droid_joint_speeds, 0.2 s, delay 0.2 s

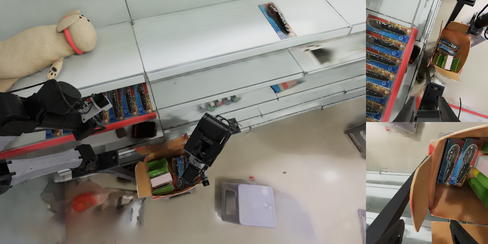R joints 129 120 28 -8 0 -52, -108 -180 -128, 10 -14 -99, -2 99 -14, 60. L joints -69 49 75 -90 1 1, 55 162 271, 15 -40 -90, -94 -34 0, 30. Camera -233 -52 816, 37 -10 -92, -27 -96 0

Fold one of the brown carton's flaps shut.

[-0.04, 0.69, 0.18, 0.45, 0.02, -0.06, 0.34, 0.00, 0.00, 0.00, 0.00, 0.00, 0.00, 0.67]
